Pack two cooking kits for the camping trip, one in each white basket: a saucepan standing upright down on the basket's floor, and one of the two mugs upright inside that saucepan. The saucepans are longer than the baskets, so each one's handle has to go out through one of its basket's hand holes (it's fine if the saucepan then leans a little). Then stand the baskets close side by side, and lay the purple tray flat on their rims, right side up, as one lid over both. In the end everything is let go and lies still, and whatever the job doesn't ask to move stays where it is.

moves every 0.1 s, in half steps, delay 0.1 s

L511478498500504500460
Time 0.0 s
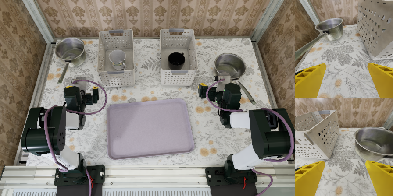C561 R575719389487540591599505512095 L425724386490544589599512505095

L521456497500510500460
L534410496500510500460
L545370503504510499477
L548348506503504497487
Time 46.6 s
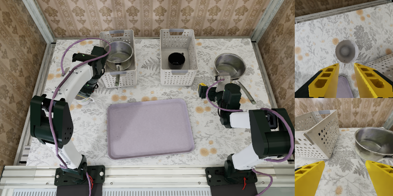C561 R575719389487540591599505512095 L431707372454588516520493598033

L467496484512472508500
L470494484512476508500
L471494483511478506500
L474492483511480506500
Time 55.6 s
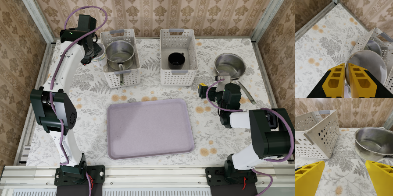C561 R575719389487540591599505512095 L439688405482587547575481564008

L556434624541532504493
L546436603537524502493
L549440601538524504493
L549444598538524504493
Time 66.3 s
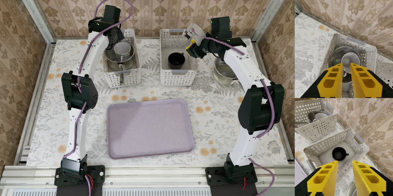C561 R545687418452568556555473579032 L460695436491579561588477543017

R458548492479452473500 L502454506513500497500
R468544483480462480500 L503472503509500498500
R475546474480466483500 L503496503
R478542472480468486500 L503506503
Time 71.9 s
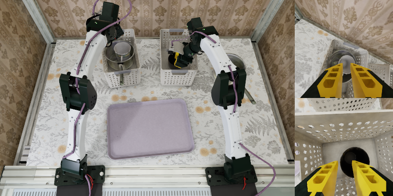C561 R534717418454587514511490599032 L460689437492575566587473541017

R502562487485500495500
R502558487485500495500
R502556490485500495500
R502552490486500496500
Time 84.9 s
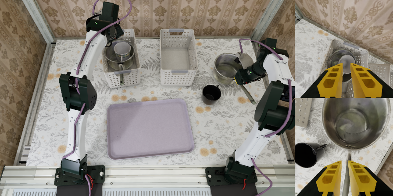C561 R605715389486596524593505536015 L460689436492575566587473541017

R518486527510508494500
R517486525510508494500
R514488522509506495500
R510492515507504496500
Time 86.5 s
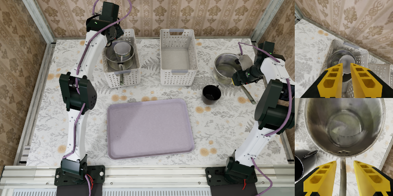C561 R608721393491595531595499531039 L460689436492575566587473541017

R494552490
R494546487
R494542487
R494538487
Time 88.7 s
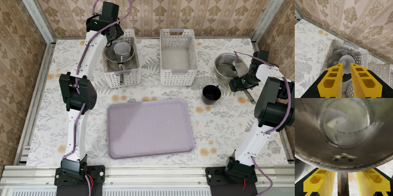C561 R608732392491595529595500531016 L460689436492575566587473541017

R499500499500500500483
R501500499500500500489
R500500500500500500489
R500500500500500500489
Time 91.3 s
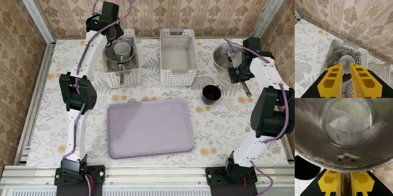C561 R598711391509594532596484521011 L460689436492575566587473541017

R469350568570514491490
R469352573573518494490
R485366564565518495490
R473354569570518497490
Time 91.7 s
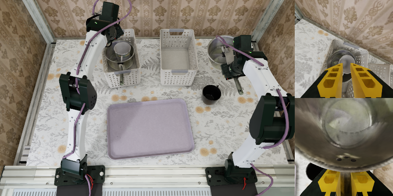C561 R590705394511589543596480517011 L460689436492575566587473541017

R485360564564514500490
R496366559560514498490
R483358568565512501490
R488360564562512501490
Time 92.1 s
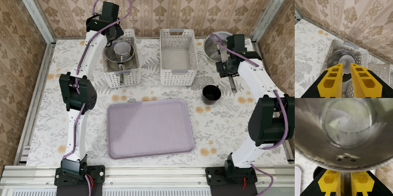C561 R586703396512587548597479514011 L460689436492575566587473541017

R493362562561512499490
R499366557557510501490
R485354567564512502490
R487354567564512502490
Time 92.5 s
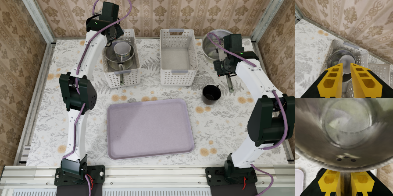C561 R584702398512586550597479512011 L460689436492575566587473541017

R489356566564510502490
R498360561561510502490
R508362557558510502490
R510364553555512502490
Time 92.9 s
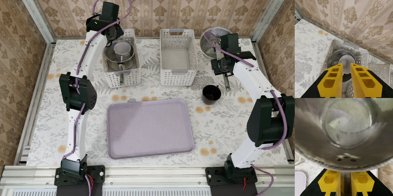C561 R581701399512584553597479512011 L460689436492575566587473541017

R511366552555510502490
R504368553554508500490
R476370567556506506490
R450384579556504509490
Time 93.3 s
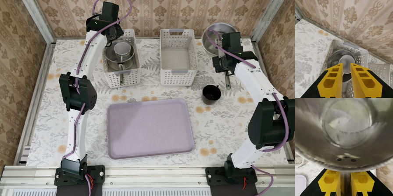C561 R582693402515578561597477506011 L460689436492575566587473541017

R450412571545500508490
R440430574541498510490
R440442583539500511490
R454452578535502509490
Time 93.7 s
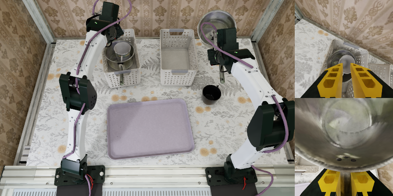C561 R574686407511570571598480505011 L460689436492575566587473541017

R448458586535502509490
R439458588536500511490
R451456581533502510490
R443450583538500512490
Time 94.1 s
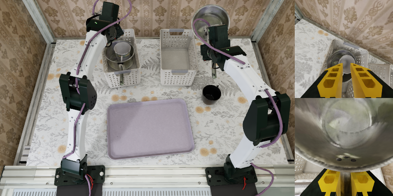C561 R566687414509566575598482504011 L460689436492575566587473541017

R438444587540500512490
R451446581538502512490
R441446584540500512490
R437446585540500512490
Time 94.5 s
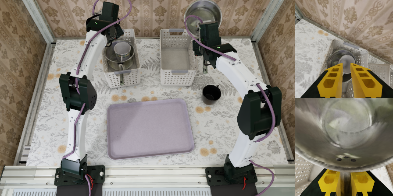C561 R559686421506561579599485504011 L460689436492575566587473541017

R450448576538500512490
R440448580539500514490
R437446577539500514490
R446446575538500512490
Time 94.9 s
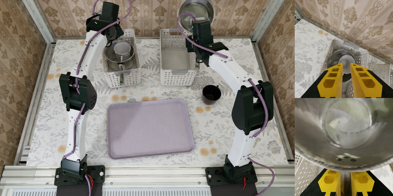C561 R551685428504556583599488504011 L460689436492575566587473541017

R445448568538498512490
R451450562535498512490
R455450561535500512490
R458450558535500512490
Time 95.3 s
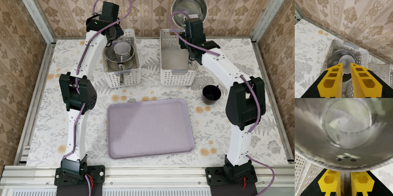C561 R545686433501552586599490505011 L460689436492575566587473541017

R463456549531500510490
R468458545528500510490
R471460542525500510490
R472462541524500508490
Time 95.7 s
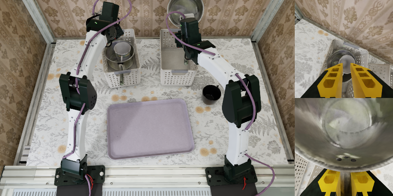C561 R541686435500550587599491505011 L460689436492575566587473541017

R471464539524498508490
R471466539522498507490
R474466537522498507490
R477462534522498507490
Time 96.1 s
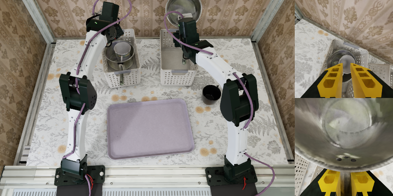C561 R539687436499550587599492506011 L460689436492575566587473541017

R480460531522500507490
R483458532522500507490
R483458532522500507490
R484460530522500507490
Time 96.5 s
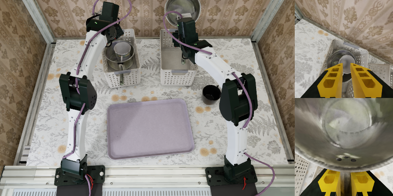C561 R539687437499549587599492506011 L460689436492575566587473541017

R484464527522500507490
R489468521518500505490
R493470517515500505490
R498472513514500504490
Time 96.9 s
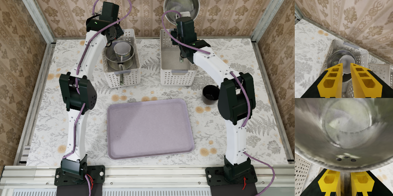C561 R537685439498545589600493505011 L460689436492575566587473541017

R499478508510500502490
R500488506
hold
hold
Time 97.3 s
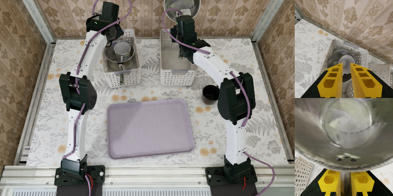C561 R537682441498540592600495505011 L460689436492575566587473541017

R501504499
R501504499
R502524496496498498490
R500544494493498498490
R501564492490498498490
R499582490487498498490
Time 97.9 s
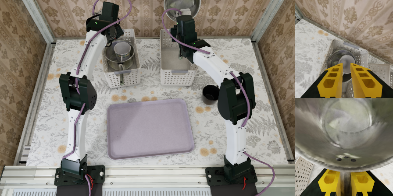C561 R537682441498539592600495505011 L460689436492575566587473541017

R501586489485498498490
R501586486483498499490
R501578486484498500490
R500570484484498500490
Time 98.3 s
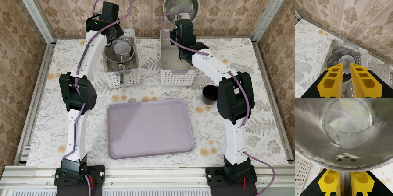C561 R537689440498543590600494505011 L460689436492575566587473541017

R498562489487498501490
R498560489486498502490
R498562486486498502490
R500566484484498503490
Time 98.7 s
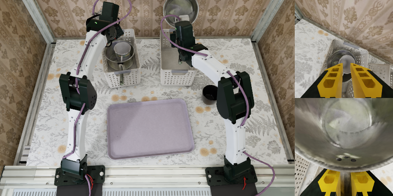C561 R537691440499544590600493505011 L460689436492575566587473541017

R498568483483498502490
R498570483481498503490
R498566483483498502490
R498562483484498503490
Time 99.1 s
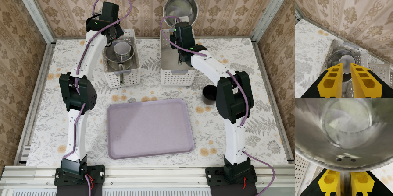C561 R537693440499545589600494505011 L460689436492575566587473541017

R498556483484498503490
R498556483486498502490
R501554483486498502490
R501554483486498502490
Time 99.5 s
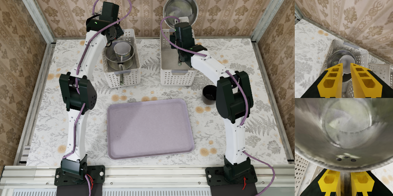C561 R537694440498546589600494505011 L460689436492575566587473541017

R500548484486498502490
R499530490490498501490
R500512494
R502504496
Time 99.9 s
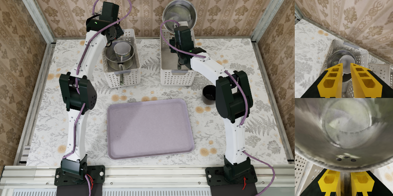C561 R536700438497550586600496506011 L460689436492575566587473541017

R502504496
R502502496
R502506493
R502510487496500498490
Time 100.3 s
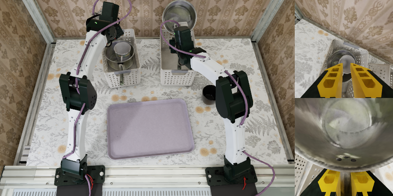C561 R536701438497551586600495506011 L460689436492575566587473541017

R503514482
R500506482496500501490
R500498482
R495484483500500503490
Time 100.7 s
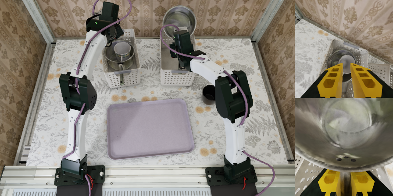C561 R538707435498556583600494506011 L460689436492575566587473541017

R494484478
R495492473500500503490
R495496470497500503490
R493500471
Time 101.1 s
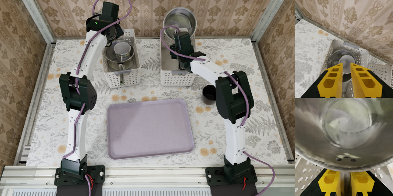C561 R538707433498556583600495506011 L460689436492575566587473541017

R493502471494498500490
R493506471494498500490
R495510470492498499490
R493514468492498499490
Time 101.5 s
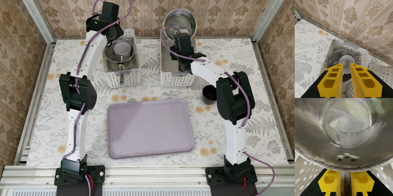C561 R538708432497556583600496506011 L460689436492575566587473541017

R495514470490498498490
R493514471492498497490
R493514474492498497490
R494514476492498497490
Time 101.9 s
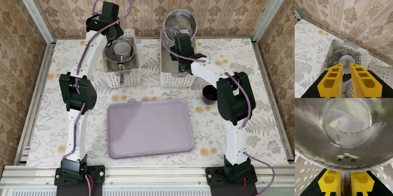C561 R538708431497557582600497506011 L460689436492575566587473541017

R494514476492498497490
R494514476492498497490
R496514477492498497490
R498512483493498498490
R503510489495500497490
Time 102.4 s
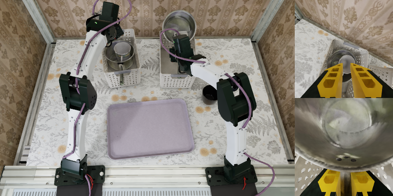C561 R536708429496558581600496507011 L460689436492575566587473541017

R504506496
R508490509
R508482515507502502490
R506480516507502502490
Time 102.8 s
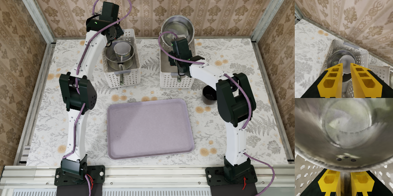C561 R536712426497562578600495508011 L460689436492575566587473541017

R502480514507502502490
R502482514507502502490
R502482514507502502490
R502482514507502502490
R502482514507502502490
R502482514507502502490
R501482513507502502490
R501482513507502502490
R498486510507500502490
R494490505
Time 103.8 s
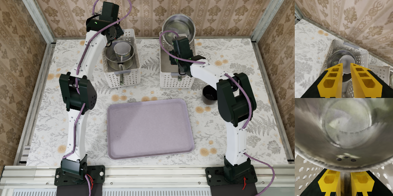C561 R537710427497561580600496507011 L460689436492575566587473541017

R494496502
R496500498
R497502497
R497502497
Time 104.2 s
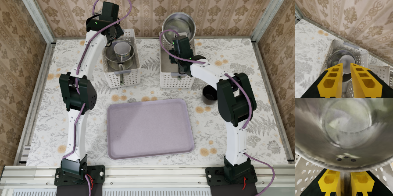C561 R537709428497559581600496507011 L460689436492575566587473541017

R497506481
R497512463497500500490
R500518446
R501524429493500498490
R501528429489500499490
R504522441487500501490
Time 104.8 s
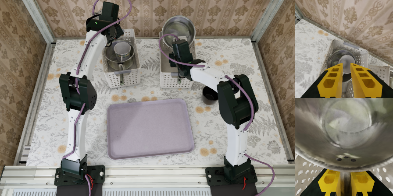C561 R536712422497560580600495508011 L460689436492575566587473541017

R506518452483502502490
R510520457476502503490
R510526457469502501490
R508528458463500501490
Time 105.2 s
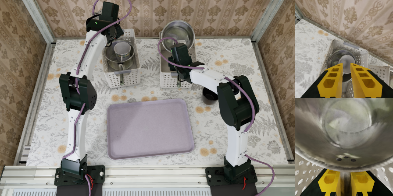C561 R536715419498565576600495507011 L460689436492575566587473541017

R504526462462498502490
R499528466462498502490
R502542466459500502490
R508558464455500500490
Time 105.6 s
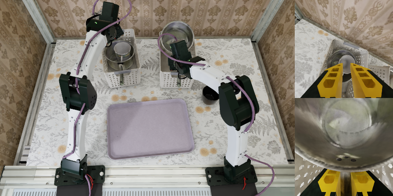C561 R534712418496571570600498508011 L460689436492575566587473541017

R512572460451500498490
R514574455448500498490
R514576453446500497490
R514574450446500497490
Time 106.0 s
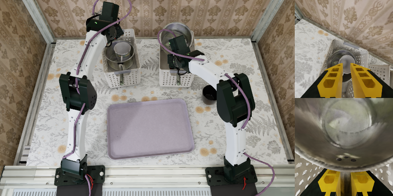C561 R534716418496580560600499509011 L460689436492575566587473541017

R514570450446500497490
R514564447448500498490
R514562447451500498490
R515560444451500498490
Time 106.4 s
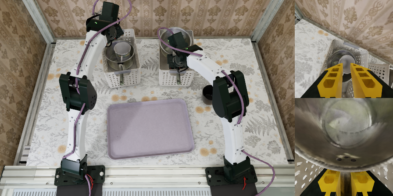C561 R534720418496587549600500509011 L460689436492575566587473541017

R515558444455502497490
R513558443455502497490
R515558441455502497490
R516554443456500496490
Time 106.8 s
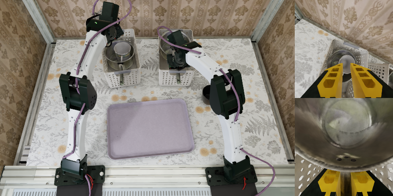C561 R534722417495591542600501509011 L460689436492575566587473541017

R516552443459500496490
R518550442463500495490
R518548442466500495490
R517544444468502497490
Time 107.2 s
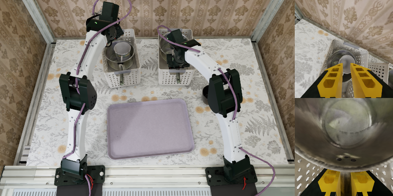C561 R534724417495592539600501509011 L460689436492575566587473541017

R516544446469502495490
R516542449470502497490
R515534454475502496490
R515524463480502496490
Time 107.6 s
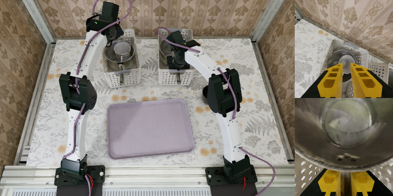C561 R535727413495595531600503509011 L460689436492575566587473541017

R513514472488500495490
R510510478490500495490
R510510478490500495490
R511510479490500495490
